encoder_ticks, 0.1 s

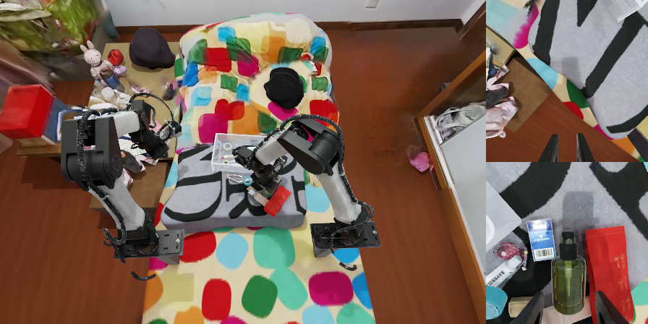R joints 49 129 65 -34 11 93, 231 -98 59, 5 -23 -97, -70 -71 13, 47. L joints 3 103 59 -39 9 53, 325 300 174, 11 -16 -98, -77 -64 1, 17. Camera -174 21 996, 48 -2 -88, -4 -100 0
2601,3520,2785,1664,2172,3106,47,2081,3225,2718,1602,2156,2648,17

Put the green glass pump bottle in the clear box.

2601,3553,2787,1693,2174,3106,48,2081,3225,2718,1602,2156,2648,16
